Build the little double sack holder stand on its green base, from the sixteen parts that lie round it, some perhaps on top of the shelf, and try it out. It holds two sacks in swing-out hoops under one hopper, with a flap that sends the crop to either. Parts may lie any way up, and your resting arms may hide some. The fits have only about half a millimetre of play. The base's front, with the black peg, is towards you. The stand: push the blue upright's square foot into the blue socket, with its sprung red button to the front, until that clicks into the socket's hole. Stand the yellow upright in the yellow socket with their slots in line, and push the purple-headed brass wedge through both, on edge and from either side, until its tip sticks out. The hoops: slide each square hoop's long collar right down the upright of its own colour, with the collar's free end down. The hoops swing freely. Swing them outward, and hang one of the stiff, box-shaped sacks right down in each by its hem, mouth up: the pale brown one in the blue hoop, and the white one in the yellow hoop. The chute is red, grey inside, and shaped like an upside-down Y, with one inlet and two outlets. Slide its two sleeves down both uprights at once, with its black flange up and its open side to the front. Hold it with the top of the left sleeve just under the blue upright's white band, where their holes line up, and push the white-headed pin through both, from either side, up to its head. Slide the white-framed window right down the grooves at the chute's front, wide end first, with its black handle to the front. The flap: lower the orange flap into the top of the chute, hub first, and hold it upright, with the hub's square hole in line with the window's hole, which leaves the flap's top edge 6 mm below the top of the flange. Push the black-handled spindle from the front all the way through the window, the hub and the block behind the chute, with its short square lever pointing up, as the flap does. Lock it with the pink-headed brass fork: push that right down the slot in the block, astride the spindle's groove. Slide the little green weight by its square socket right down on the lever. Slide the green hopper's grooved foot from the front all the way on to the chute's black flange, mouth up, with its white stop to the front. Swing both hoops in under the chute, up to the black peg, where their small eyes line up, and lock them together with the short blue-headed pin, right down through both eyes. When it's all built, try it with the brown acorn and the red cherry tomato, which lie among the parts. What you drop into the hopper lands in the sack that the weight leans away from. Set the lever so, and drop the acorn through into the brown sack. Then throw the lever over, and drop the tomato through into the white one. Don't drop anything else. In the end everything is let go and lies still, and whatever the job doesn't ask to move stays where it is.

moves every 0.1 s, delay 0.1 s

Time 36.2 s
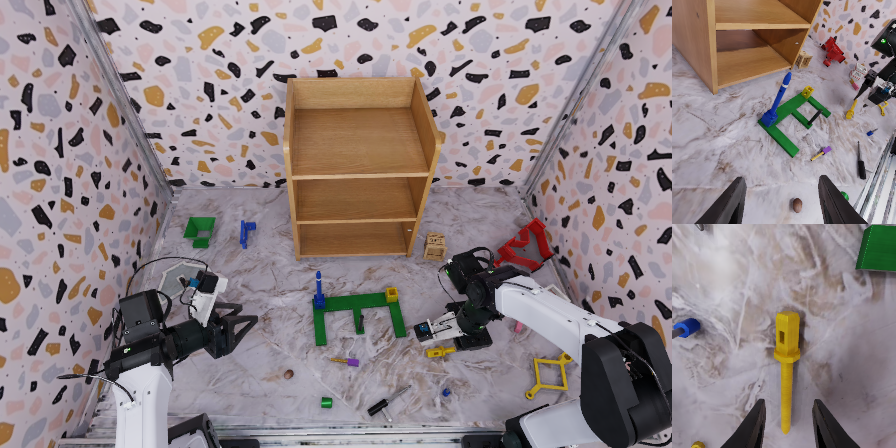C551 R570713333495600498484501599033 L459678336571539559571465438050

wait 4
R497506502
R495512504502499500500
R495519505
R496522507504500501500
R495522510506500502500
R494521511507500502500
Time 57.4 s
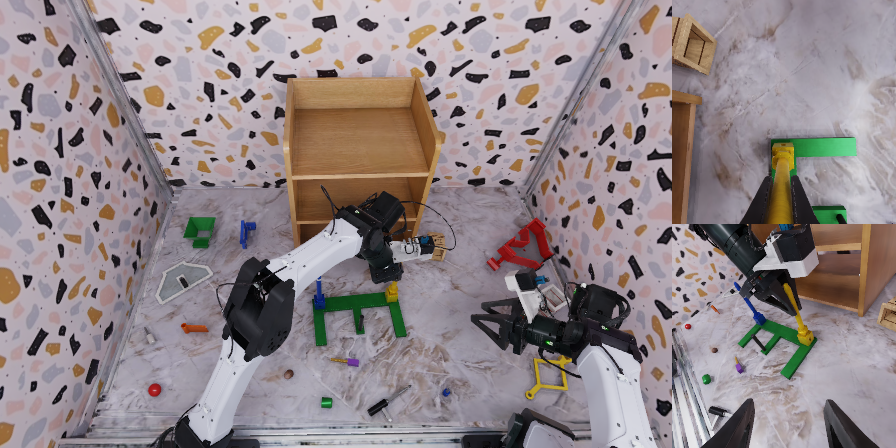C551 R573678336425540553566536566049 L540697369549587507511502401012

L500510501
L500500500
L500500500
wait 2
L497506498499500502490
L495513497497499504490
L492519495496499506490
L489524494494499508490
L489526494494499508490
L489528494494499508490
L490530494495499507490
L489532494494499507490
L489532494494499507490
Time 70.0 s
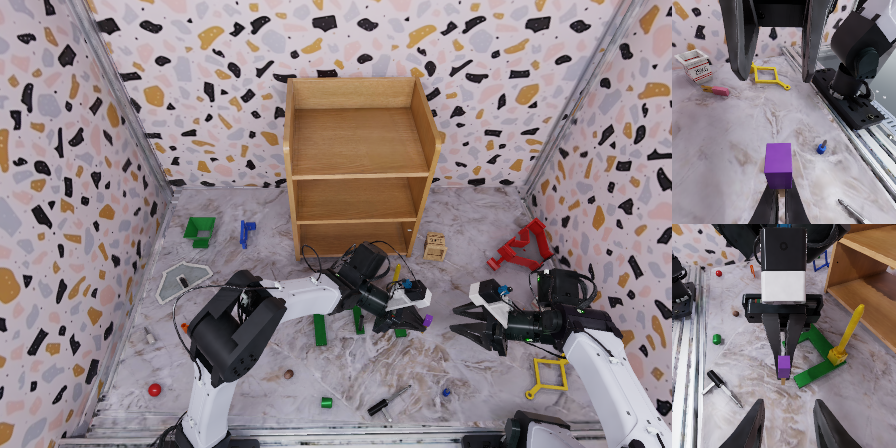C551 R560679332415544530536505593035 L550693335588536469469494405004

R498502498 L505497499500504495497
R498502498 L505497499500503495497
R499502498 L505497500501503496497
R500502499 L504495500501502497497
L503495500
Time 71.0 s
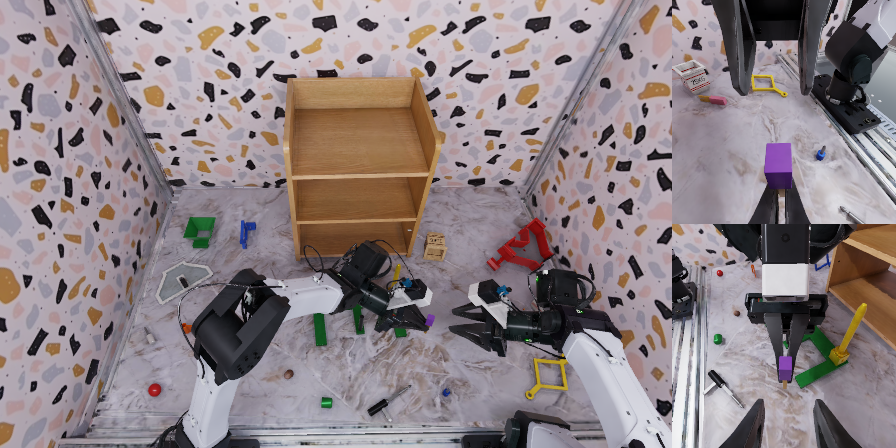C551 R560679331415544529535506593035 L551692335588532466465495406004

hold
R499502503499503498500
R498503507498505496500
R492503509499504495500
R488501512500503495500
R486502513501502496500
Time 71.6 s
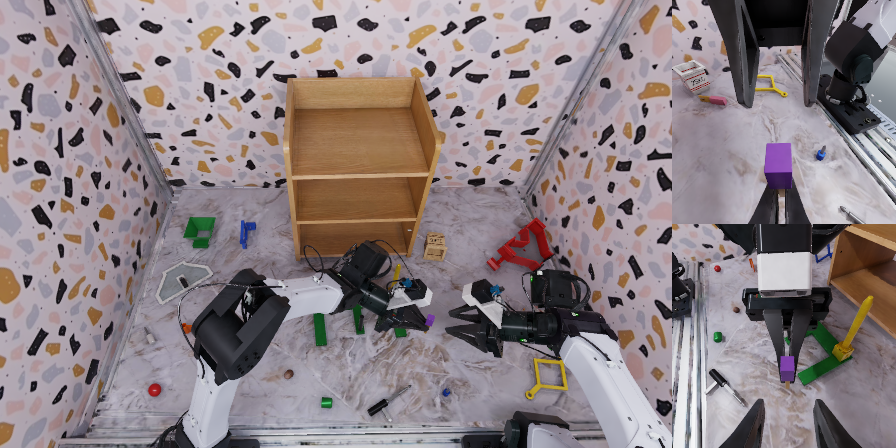C551 R558681331417548528536509593035 L551692335588532466465495406004

R486502514502502497500
R487502514502503499500
R488501515503504500500
R490501510502502500500
R491500505502500500500
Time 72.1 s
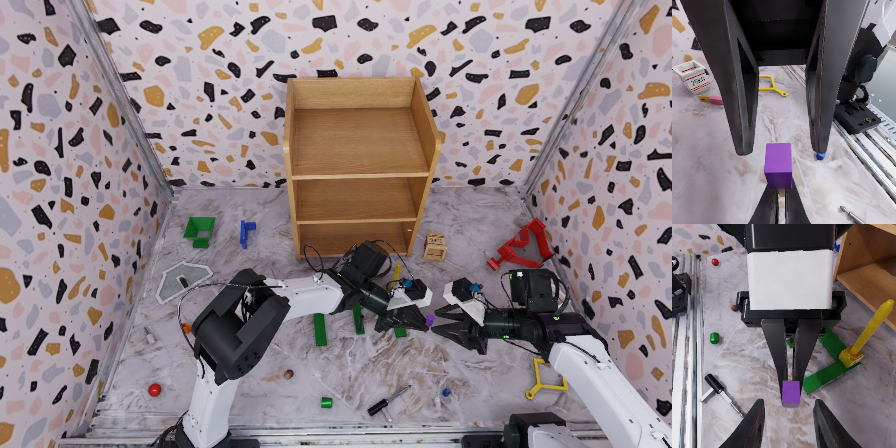C551 R552684333418552526536509593035 L551692335588532466465495406004

R494498504
R497497504
R499496505
R499496505503501501500
R499496505503501501500
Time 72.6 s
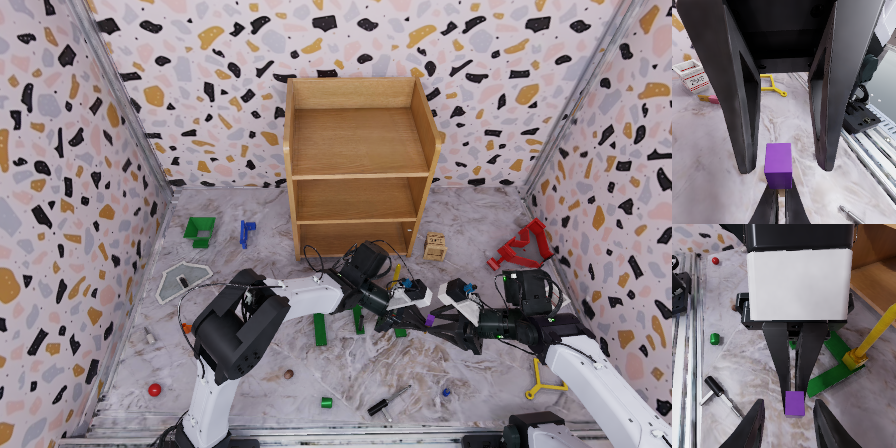C551 R550685333419552525535509593035 L551692335588532465465495406004

R499496505503501501500
R499496504
R499497503
R499498501
hold
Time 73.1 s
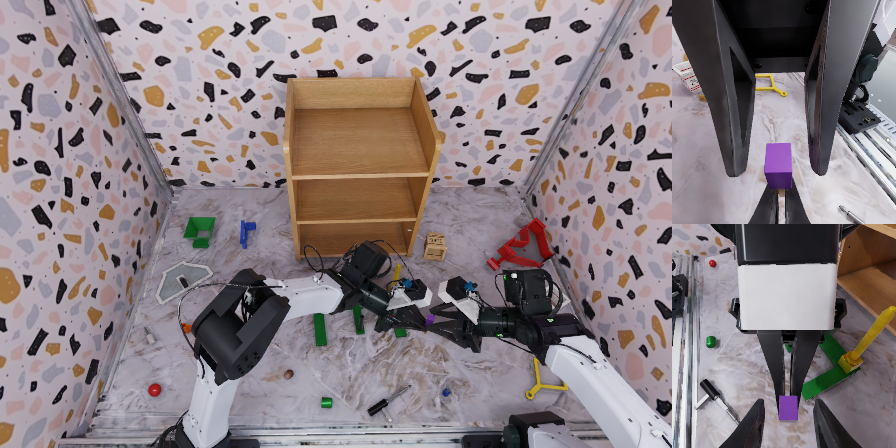C551 R550684334418551527536508593035 L551692335588532465465495406004

R500499499500500500465
R500500499500500500465
R500500499500500500485
R501500500500500500489
R501500500500500500489
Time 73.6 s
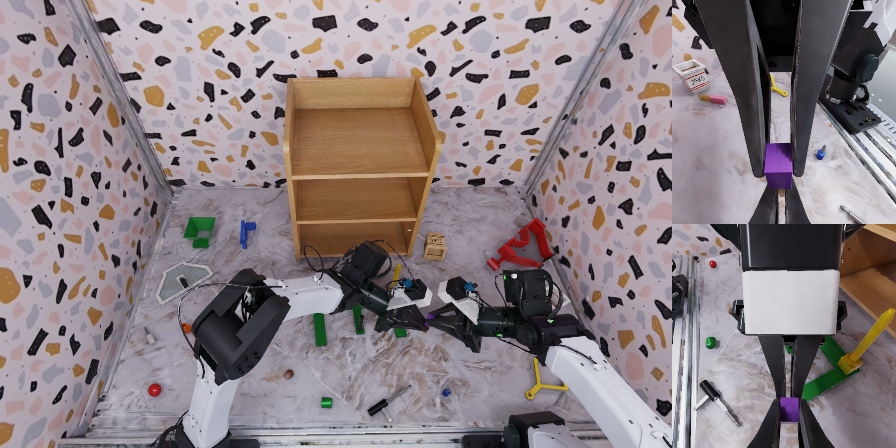C551 R549684334418551527536507593011 L551692335588532466465495406004

R501500500500500500489
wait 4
L500500500500500500523
L500500500500500500523
L500500500500500500517
hold
hold
hold
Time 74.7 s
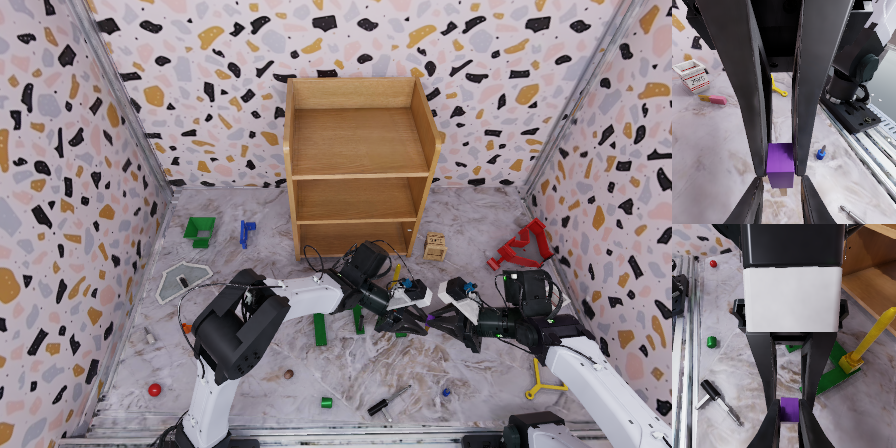C551 R550684334418551527536507593011 L551692335588532466465495406026

L494496499501502500500
L488492498502503500500
L478487501
R499499500502499500490 L469479506501501499500
R502498503497503500490 L461469507499496501525
R504496506492506501490 L457465504497492504525
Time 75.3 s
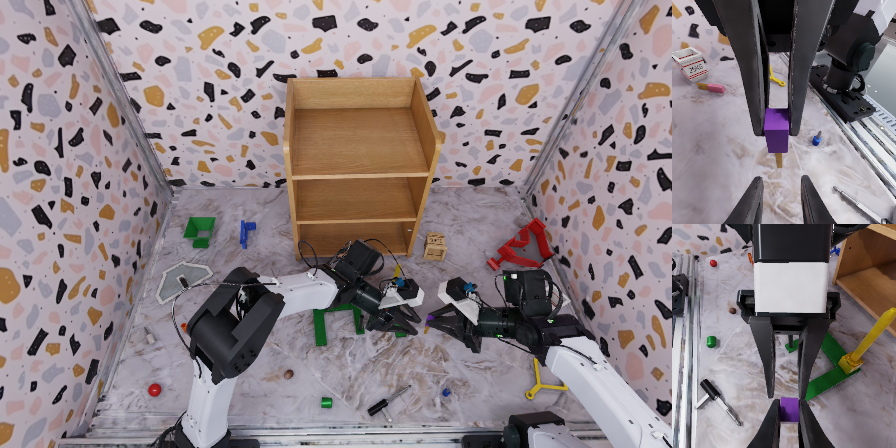C551 R550684334418551527535507593011 L545693336587536466466493406031

R505498511483512502490 L450464492495489507513
R506499515475517503490 L445467485494487510500
R506502519468521504490 L437473476492484513500
R508505521463525504490 L433477471490481514500
R509507524459528504490 L430485471489479512500
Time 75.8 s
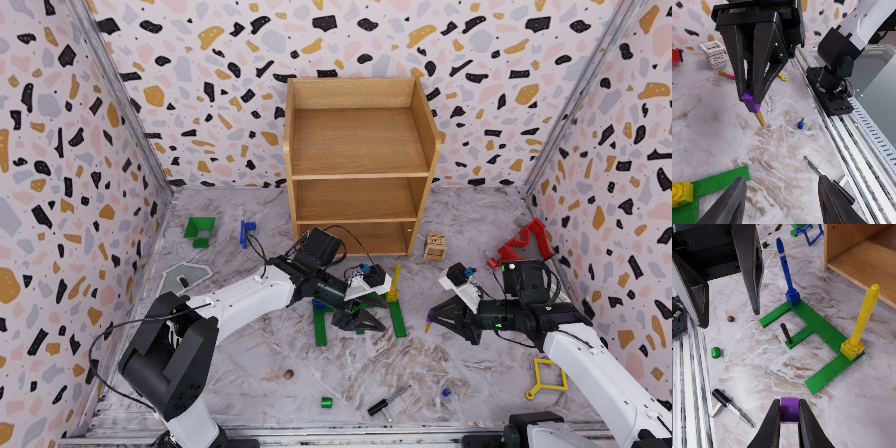C551 R551684338420555526547529583011 L525679333588542478482488402050

R509509525458530504490 L430491473489478510500
R510510525458531503490 L432495486489475505500
R510512524458532503490 L434496496489474500500
R511513524458532502490 L433499508490470497500
R511514524459533502490 L433500513490467494500
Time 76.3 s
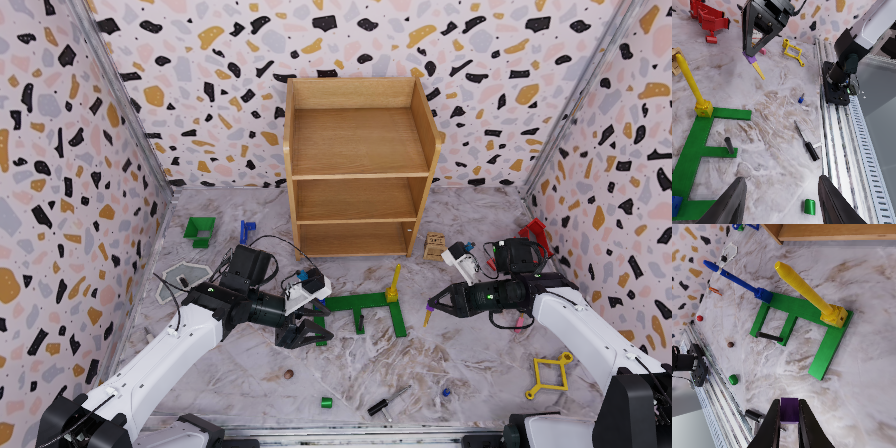C551 R553688348426564522566563540011 L497674329588547505516479404050

R511516524459533501490 L435501510491466492500
R512518523460534501490 L437501506492467490500
R512519523460535500490 L445501503496470490500
R513521522460535499490 L451501501498472491500
R513522521461535498490 L465503498499479492500
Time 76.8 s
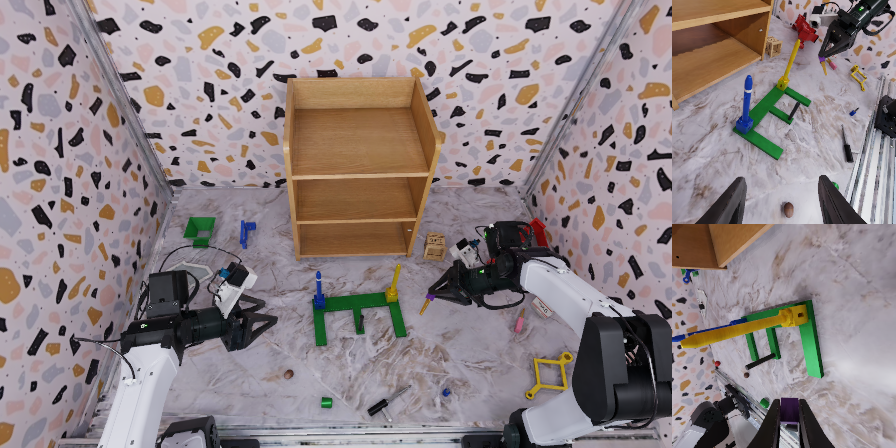C551 R557695358432572516569570480012 L468676336578543546560470425050

R513524519461536497490 L474503499499484494500
R514526517461536496490 L489502498498492495500
R514527516461537496490 L497499497499498496500
R514528516462537495490 L502498496500500496500
R514529513463536494490 L502497497500501497500
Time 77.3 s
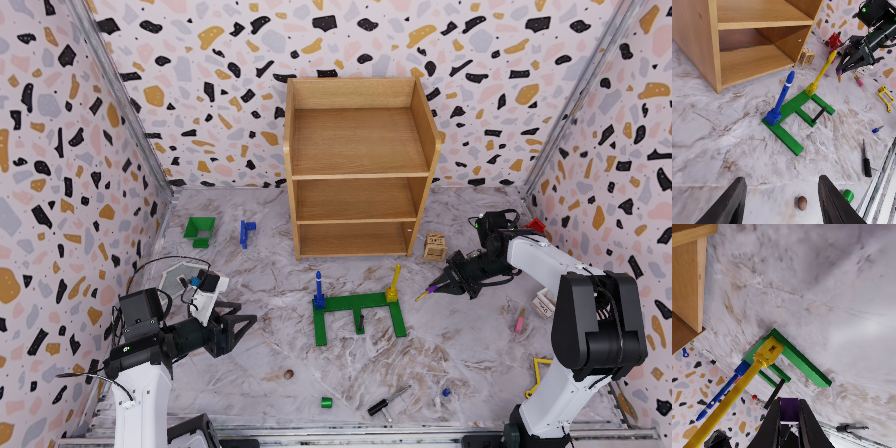C551 R561705367438578508551547428012 L458678336569541559572468438050

R513528511466533494490 L503497497501501497500
R513527509469530493490 L503497497501501497500
R509524509475526494490 L502497498
R504521510480522494490 L502498498
R497520504483517494490
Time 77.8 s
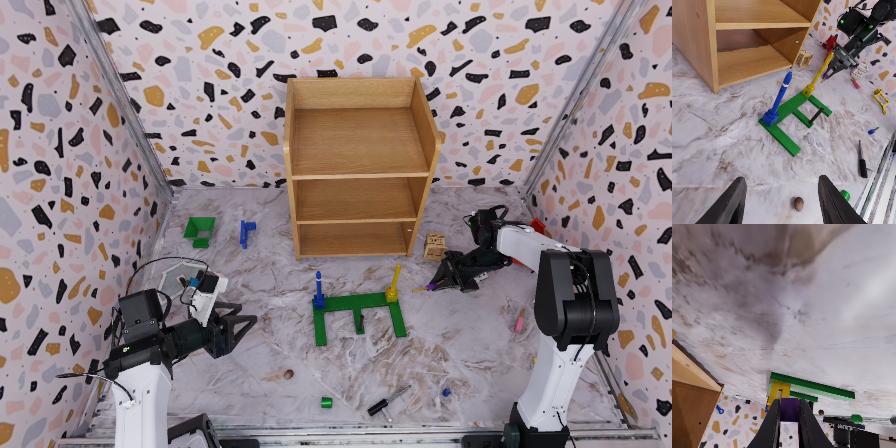C551 R565715372443582501522516404012 L459677335571539559571466438050

R491520500486514495490
R486516496489508496490
R483512494492504497490
R490510494494502497490
R496509495495502497490
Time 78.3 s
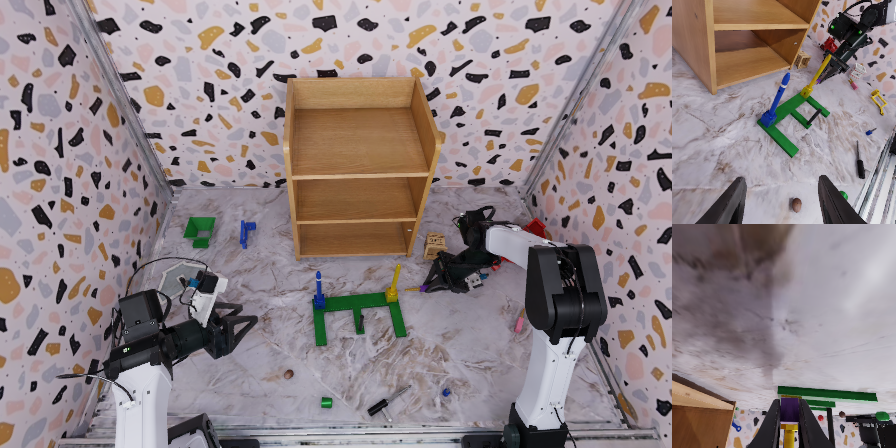C551 R561718373445584498511505401011 L459677335571539559570465438050

R500509495495502497490
R501509495495502497490
R501509495495501497490
R501509495495501497490
R501508495496501497490
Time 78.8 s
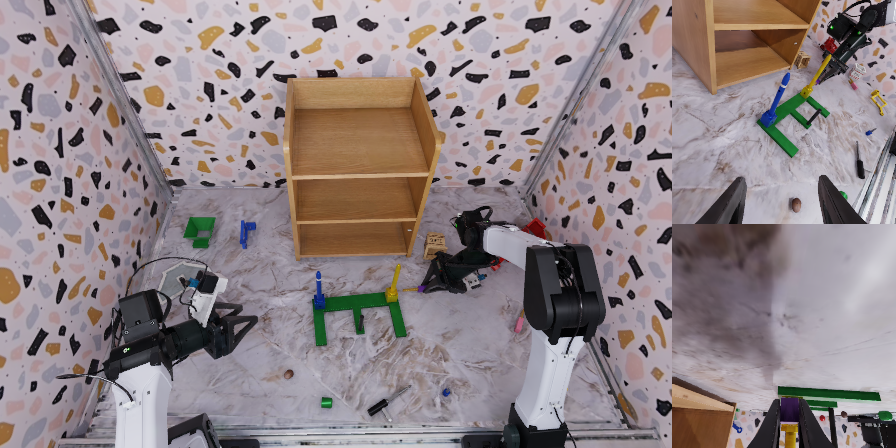C551 R560719373446584497510503401011 L459677335571539559570465438050

R500504496497501498490
R500501497
R501500498
R501500498
hold
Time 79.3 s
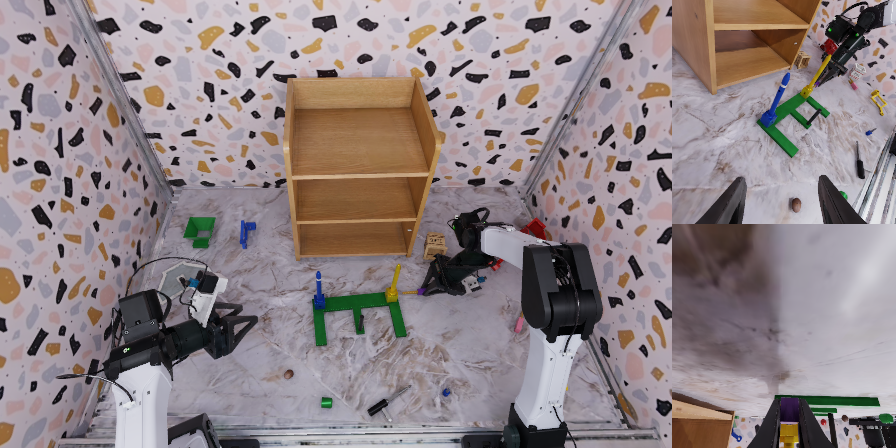C551 R560721372447585495509500400011 L459677335571539559570465438050

hold
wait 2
R499497501501500500509
R498494502502500500500
R498494502
R495495502
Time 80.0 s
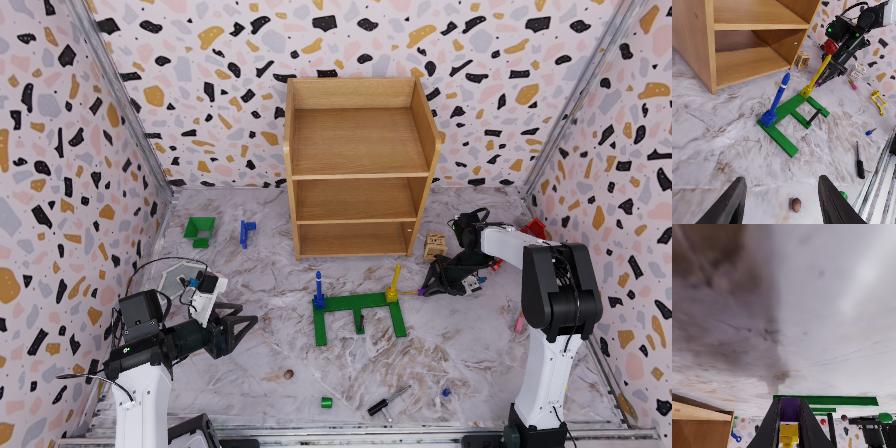C551 R560721371447585495509500400012 L459677335571539559570465438050

R493496501
R491496501
R491496501
R492497502
R494497502
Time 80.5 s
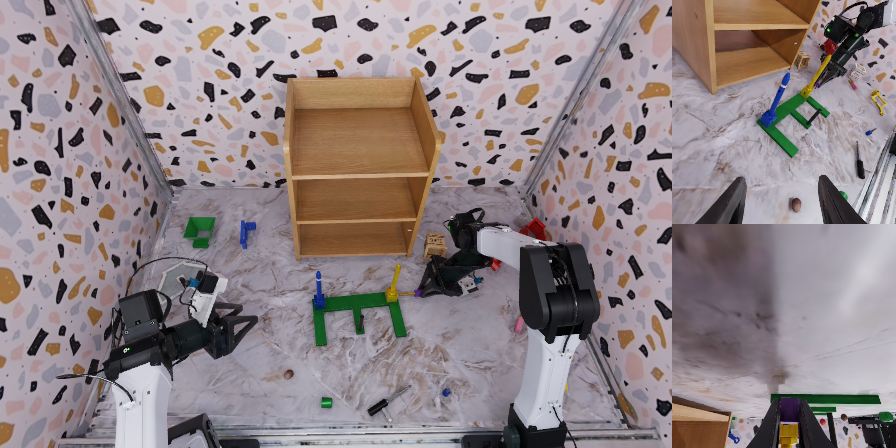C551 R558721371448585494510499400012 L459677335571539559570465438050

R493495502502501501500
R492494502502501502500
R491493502502500503500
R490492502503500504500
R489492502503499504500
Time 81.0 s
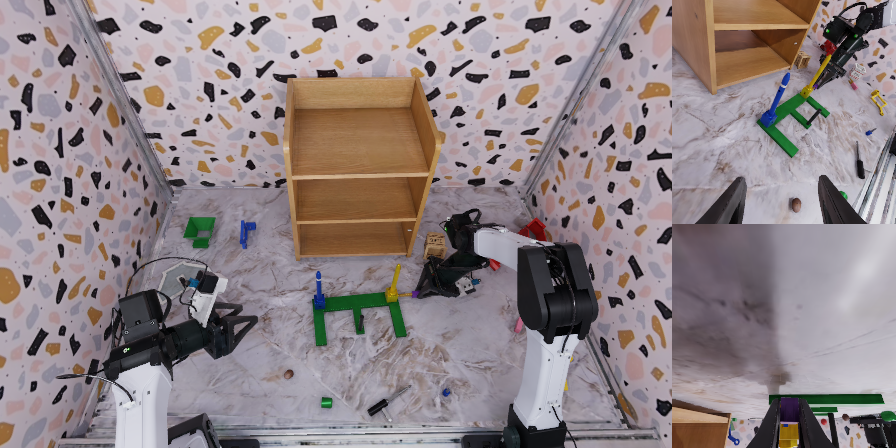C551 R556721370448585493509498400012 L459677335571539559570465438050

R488494502503500503500
R487495503503500501500
R484495502503499501500
R482494501503499502500
R500500500500500500500
